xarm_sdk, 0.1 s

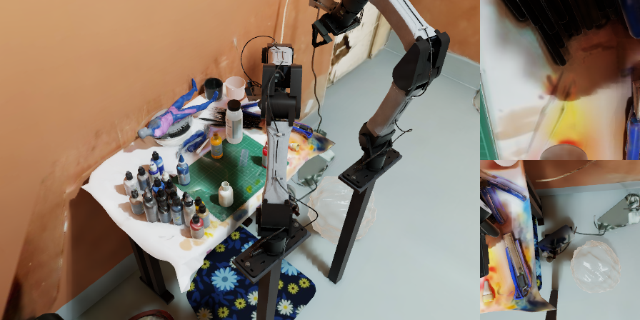R 269 -255 302, 44 0 -90, 0 -100 0, 92. L 297 -91 57, -4 3 -100, 12 -99 -4, 25. Camera -404 688 1018, 50 -45 -74, -67 -74 0
right.set_servo_cartesian([268.8, -255.3, 301.9, -179.8, -26.2, -0.3])
right.set_gripper_position(849)
left.set_servo_cartesian([296.9, -90.6, 57.0, -177.9, 2.1, 7.0])
left.set_gripper_position(227)

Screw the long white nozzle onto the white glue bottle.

right.set_servo_cartesian([268.9, -255.2, 302.2, -179.8, -26.3, -0.3])
right.set_gripper_position(850)
left.set_servo_cartesian([304.0, -90.4, 132.8, -181.8, -1.2, 9.4])
left.set_gripper_position(129)
